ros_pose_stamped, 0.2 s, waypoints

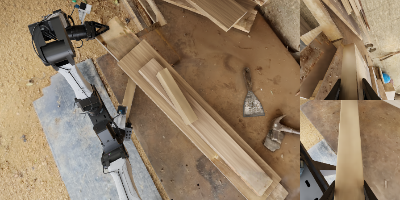R 84 196 60, 42 55 -72, 75 -66 -6, 40. L 204 572 123, 94 -19 -27, 15 -47 87, 34. Camera 106 5 1004, 12 22 -97, 87 -49 0
right_pose: {position: {x: 0.0837, y: 0.1964, z: 0.0601}, orientation: {x: -0.850, y: -0.373, z: -0.327, w: 0.179}}
right_gripper: {position: 0.0396}
left_pose: {position: {x: 0.2044, y: 0.5723, z: 0.1231}, orientation: {x: 0.711, y: 0.357, z: 0.476, w: 0.374}}
left_gripper: {position: 0.0342}

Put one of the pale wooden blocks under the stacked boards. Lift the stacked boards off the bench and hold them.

right_pose: {position: {x: 0.1319, y: 0.2056, z: 0.0511}, orientation: {x: -0.881, y: -0.291, z: -0.356, w: 0.112}}
right_gripper: {position: 0.0000}
left_pose: {position: {x: 0.2087, y: 0.5631, z: 0.1211}, orientation: {x: 0.713, y: 0.351, z: 0.467, w: 0.387}}
left_gripper: {position: 0.0000}
